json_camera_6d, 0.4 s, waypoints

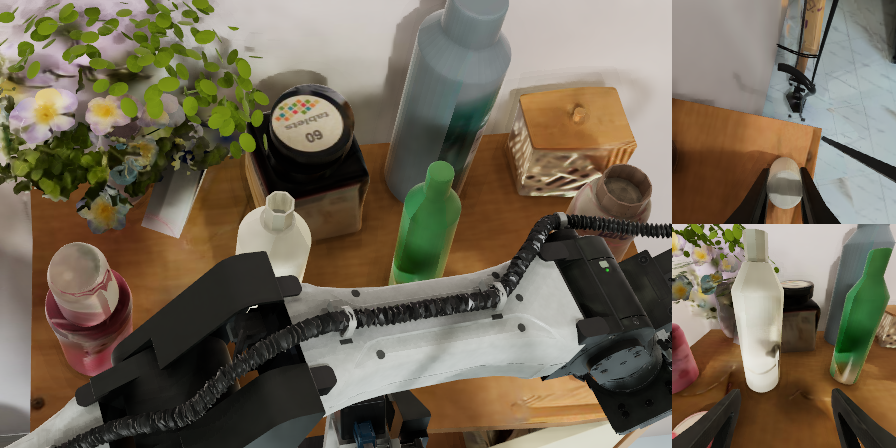R -6 112 737, -19 -81 56, 98 -12 16, 74. L 251 126 815, 40 31 86, 35 82 -46, 25. Camera 759, 8 -51 -85
{"right": {"position": [-0.006, 0.112, 0.737], "rotation": [0.062, -0.576, -0.815, 0.980, -0.120, 0.159], "gripper": 0.074}, "left": {"position": [0.251, 0.126, 0.815], "rotation": [0.850, -0.482, -0.214, 0.349, 0.818, -0.457], "gripper": 0.025}}

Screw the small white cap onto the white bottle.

{"right": {"position": [-0.057, 0.097, 0.737], "rotation": [0.084, -0.545, -0.834, 0.996, 0.013, 0.092], "gripper": 0.075}, "left": {"position": [0.192, 0.088, 0.765], "rotation": [0.725, -0.689, -0.014, 0.643, 0.684, -0.344], "gripper": 0.010}}
